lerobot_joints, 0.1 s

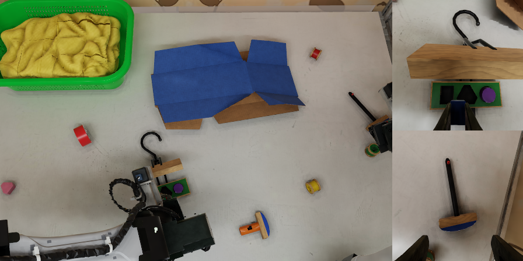R joints -33 100 59 -21 -19 -52, 364 -479 52, 55 3 -84, 33 -92 19, 76. L joints -73 96 51 -38 -41 -90, 188 64 48, 65 10 -75, 29 -95 12, 17. Camera 14 -27 834, 40 1 -92, 0 -100 -1
{"right_j1.pos": -33.2, "right_j2.pos": 99.6, "right_j3.pos": 58.8, "right_j4.pos": -20.9, "right_j5.pos": -18.8, "right_j6.pos": -51.6, "right_grip.pos": 81, "left_j1.pos": -73.3, "left_j2.pos": 95.6, "left_j3.pos": 50.5, "left_j4.pos": -37.9, "left_j5.pos": -41.2, "left_j6.pos": -90.4, "left_grip.pos": 18}

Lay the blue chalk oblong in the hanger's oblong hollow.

{"right_j1.pos": -33.2, "right_j2.pos": 99.4, "right_j3.pos": 59.4, "right_j4.pos": -21.8, "right_j5.pos": -21.2, "right_j6.pos": -52.1, "right_grip.pos": 81, "left_j1.pos": -73.4, "left_j2.pos": 95.6, "left_j3.pos": 50.3, "left_j4.pos": -38.6, "left_j5.pos": -41.8, "left_j6.pos": -90.4, "left_grip.pos": 0}
